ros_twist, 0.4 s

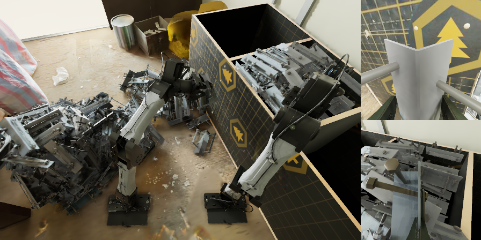R 209 -419 528, 65 -66 -39, -71 -70 0, 2. L 386 -133 377, 22 -90 -37, 1 -38 93, 56. Camera -166 0 964, 56 -2 -83, -2 -100 1

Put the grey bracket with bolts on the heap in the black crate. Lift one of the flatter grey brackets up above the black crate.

right_twist: {linear: {x: 0.000, y: 0.000, z: 0.000}, angular: {x: 0.00, y: 0.00, z: 0.00}}
right_gripper: {position: 0.000}
left_twist: {linear: {x: -0.001, y: 0.000, z: 0.001}, angular: {x: 0.00, y: 0.00, z: 0.00}}
left_gripper: {position: 0.015}
